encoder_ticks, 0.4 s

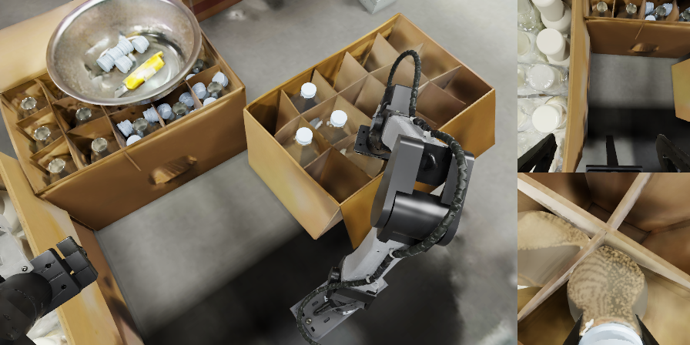R joints -51 104 59 -27 0 0, 238 -463 331, 20 -25 -95, -77 -63 1, 39. L joints 13 77 99 -84 7 10, 274 215 626, 48 -1 -87, 2 -100 2, 93. Camera 58 6 1127, 33 -22 -92, -56 -83 0
1469,3231,2722,1745,2052,2047,39,2195,2922,3174,1092,2122,2164,93

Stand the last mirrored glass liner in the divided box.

1468,3265,2704,1752,2053,2046,29,2195,2922,3174,1092,2122,2164,93
